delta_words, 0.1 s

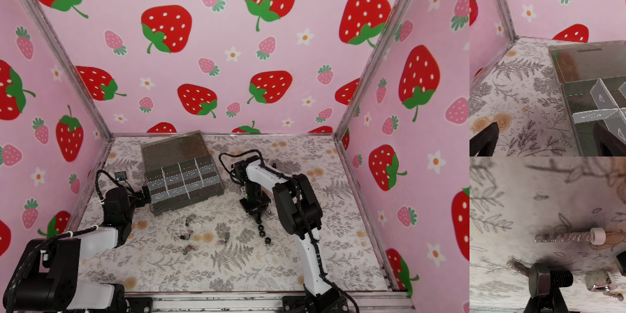R 86 870 406, 14 94 -31, 91 0 41, 13. L -389 787 486, -21 39 90, 98 2 22, 95. Camera 892, 0 78 63, 100 0 0

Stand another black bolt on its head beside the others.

R right 2 up 57 away 2 tipaway 2 tipleft 1 close 13 L right 0
